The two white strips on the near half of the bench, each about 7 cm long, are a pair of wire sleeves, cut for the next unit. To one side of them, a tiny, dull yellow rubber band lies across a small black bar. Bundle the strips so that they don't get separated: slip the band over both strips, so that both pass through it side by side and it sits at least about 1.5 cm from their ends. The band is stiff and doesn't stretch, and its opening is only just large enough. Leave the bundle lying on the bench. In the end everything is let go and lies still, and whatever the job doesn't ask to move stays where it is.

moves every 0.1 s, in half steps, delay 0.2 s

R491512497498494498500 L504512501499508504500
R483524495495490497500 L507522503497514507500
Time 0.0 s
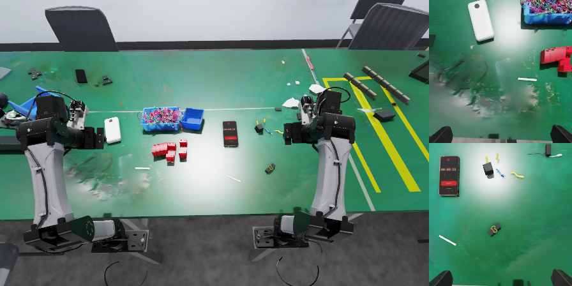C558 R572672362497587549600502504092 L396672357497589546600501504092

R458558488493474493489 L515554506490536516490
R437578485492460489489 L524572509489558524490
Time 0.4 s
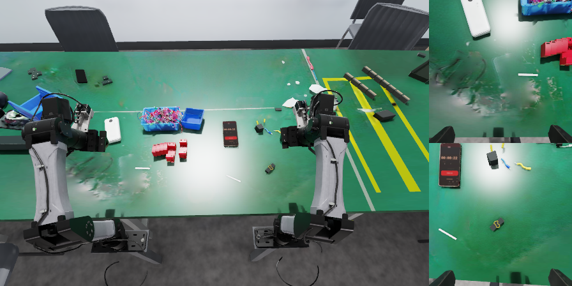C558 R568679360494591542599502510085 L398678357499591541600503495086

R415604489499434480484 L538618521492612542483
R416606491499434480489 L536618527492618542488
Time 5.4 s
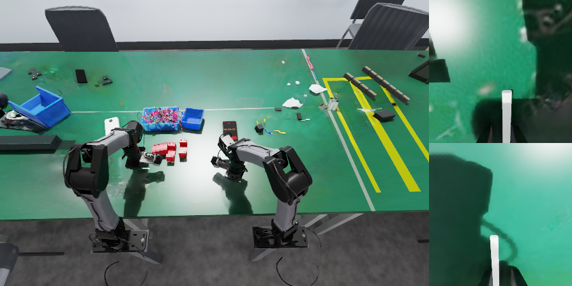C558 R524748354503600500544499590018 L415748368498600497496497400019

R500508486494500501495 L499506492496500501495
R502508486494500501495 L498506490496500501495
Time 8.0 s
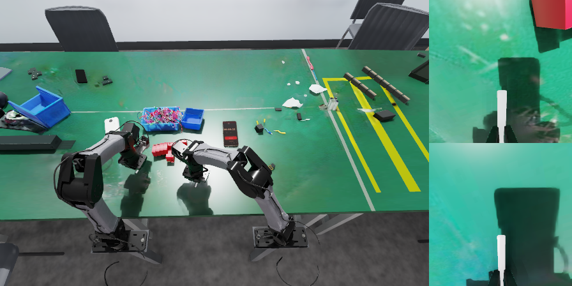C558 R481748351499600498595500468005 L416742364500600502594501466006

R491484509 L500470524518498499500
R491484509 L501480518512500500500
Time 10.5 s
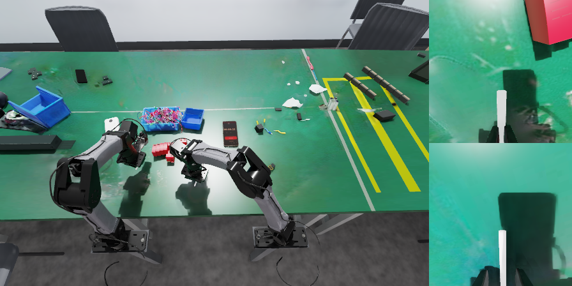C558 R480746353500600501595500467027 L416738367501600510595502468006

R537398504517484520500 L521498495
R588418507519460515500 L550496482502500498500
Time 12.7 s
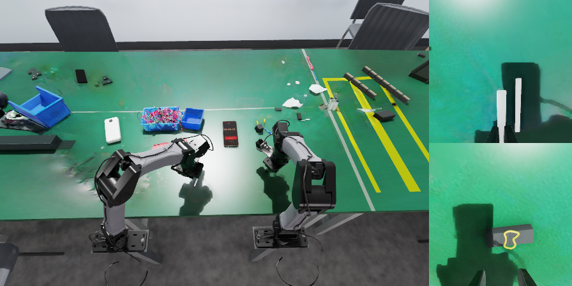C558 R564737361501600505578496563032 L477742355506600505594496466006

R499508522507500503500 L489524481491496509500
R501508520507500503500 L489522483491496509500
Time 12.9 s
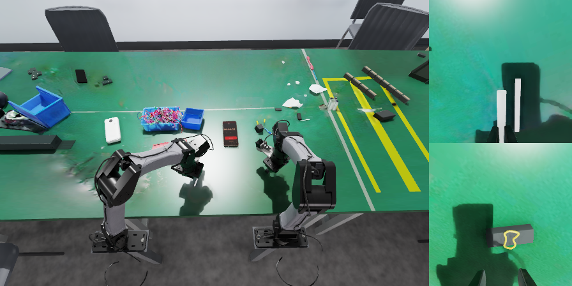C558 R564737361501600505578496563032 L477742355506600505594496466006

R500504516 L492516487493498507500
R497502509 L495508493
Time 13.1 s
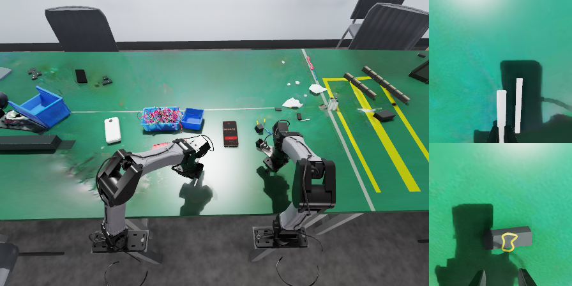C558 R565738362501600506578495563032 L477743354504600503594497467006

R496500503
R496500499
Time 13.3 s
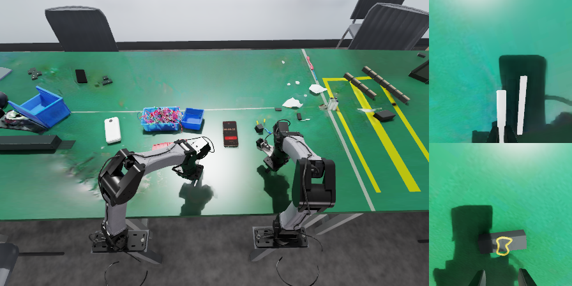C558 R565738364501600508578494563032 L476744352502600501594498467006

R495502497
R495500497
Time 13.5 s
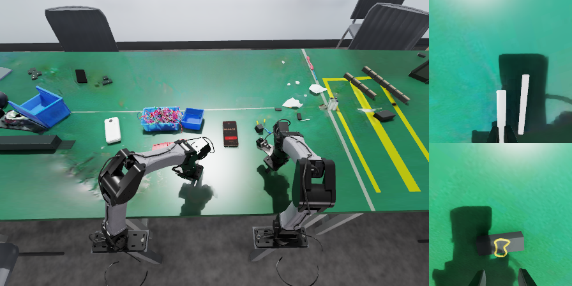C558 R565738364501600509578494563032 L476745352502600501595499468006

R497502496
hold
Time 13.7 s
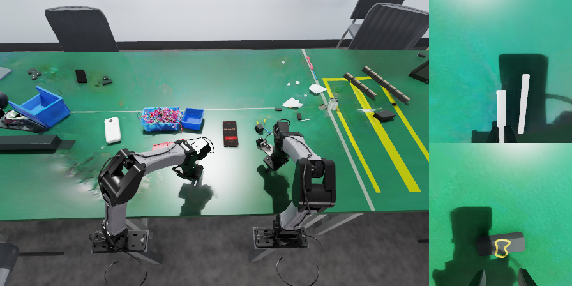C558 R565738364501600509578494563032 L476745352502600500595499468006

hold
hold
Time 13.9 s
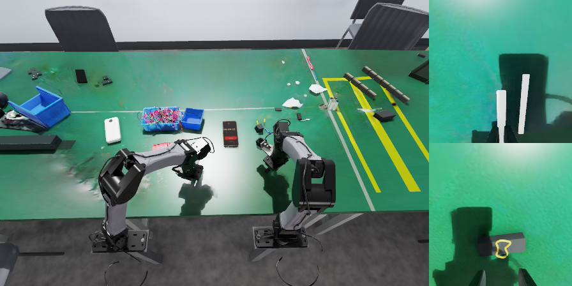C558 R565738364500600509578494563032 L476745352502600501595499468006

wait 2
L507504503
L513510506500498502500
L511512504
L504510501
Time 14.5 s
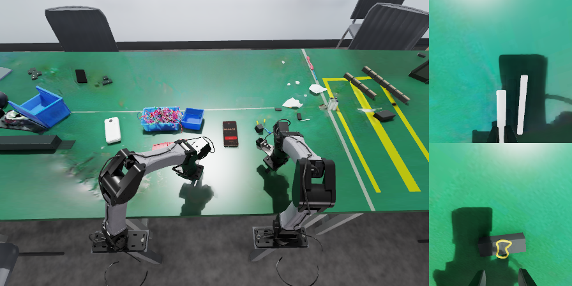C558 R565738364500600509578495563032 L477745353502600501595498467006

L498506498
L498504500
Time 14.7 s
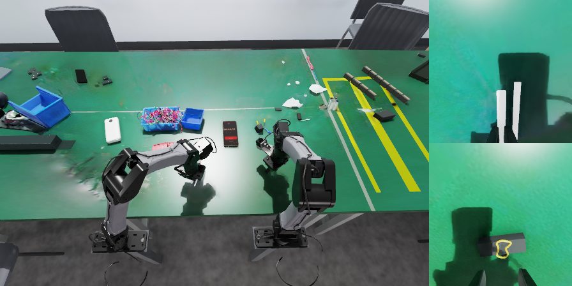C558 R565738364500600509578495563032 L478746353502600500595499467006

L498504500500498500533
L498504500500498500533
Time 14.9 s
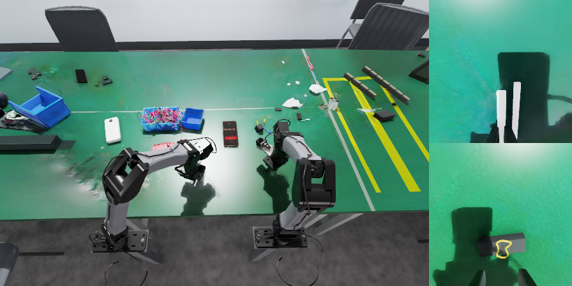C558 R565738364500600509578495563032 L478746353501600500595499468006

L498504500500498500519
hold
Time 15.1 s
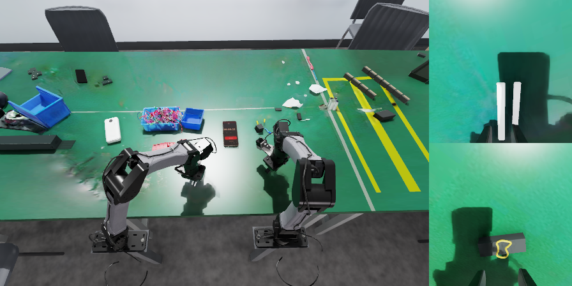C558 R565738364500600509578495563032 L478746353501600500595499468029

R502512502494502499500 L503504493
R503524504490504500500 L508504489498502500500
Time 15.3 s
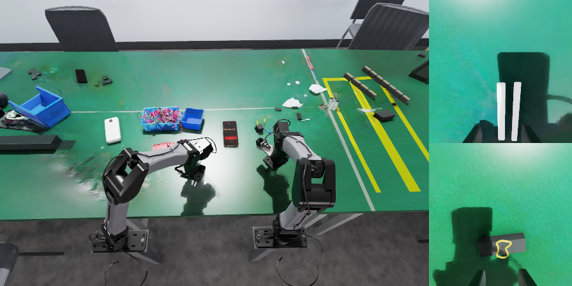C558 R565738364500600509578495563032 L478746353501600500595499468038

R503528504488504500500 L506508489
R502520510492502499500 L505512491498502502500
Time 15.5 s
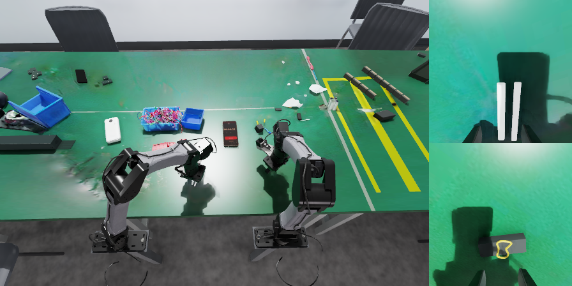C558 R565739364500600507578496563032 L478746353501600500595499468038

R502506516 L499516496496500503500
R503500518502502500500 L500520498
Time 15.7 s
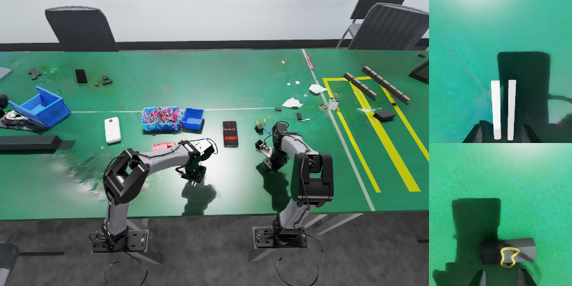C558 R565743363500600501578499563032 L479746352501600500595499467038

R501494518 L502514500
R501494518 L502506502
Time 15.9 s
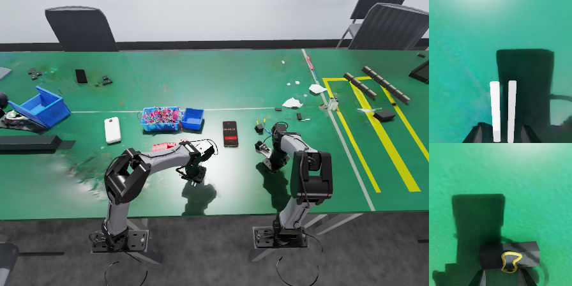C558 R565744362500600500578500563032 L479747351500600499595500468038

R501492518 L502504502
R501492518 L502504502
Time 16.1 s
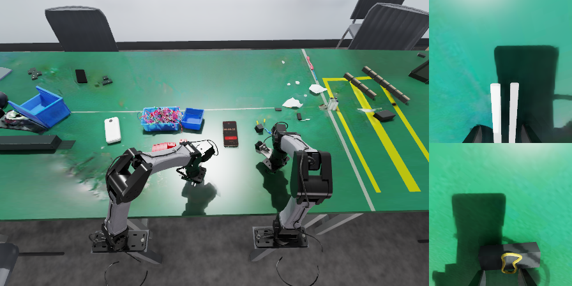C558 R565744362500600500578500563032 L478748351499600498595500468038

R501492518 L502504502
R501492518 L502504502
R500494514 L502504502
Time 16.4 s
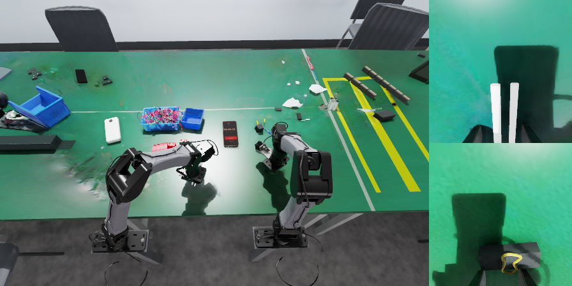C558 R565744363500600500578500563032 L478748351499600498595500468038

R501496508 L502504502
L502504502
